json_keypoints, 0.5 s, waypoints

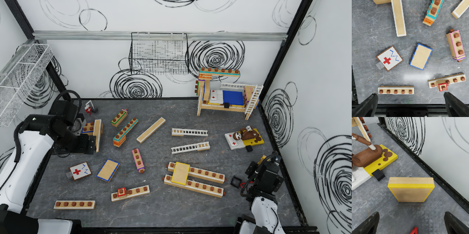R 245 -447 82, 67 -49 -55, -59 -81 -1, 85. L 265 291 227, 26 0 -97, 0 -100 0, 90. Camera -131 -49 897, 64 -2 -77, -1 -100 1
{"right": {"points": [164.0, -388.4, 148.7, 275.9, -404.9, 82.6, 213.5, -489.5, 81.9]}, "left": {"points": [234.1, 290.9, 343.2, 264.5, 236.4, 227.0, 265.0, 346.0, 227.4]}}

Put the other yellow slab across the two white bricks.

{"right": {"points": [171.5, -392.6, 140.9, 286.4, -412.0, 81.6, 224.9, -495.9, 81.2]}, "left": {"points": [233.9, 290.7, 343.3, 264.2, 237.1, 226.6, 264.4, 346.7, 227.8]}}
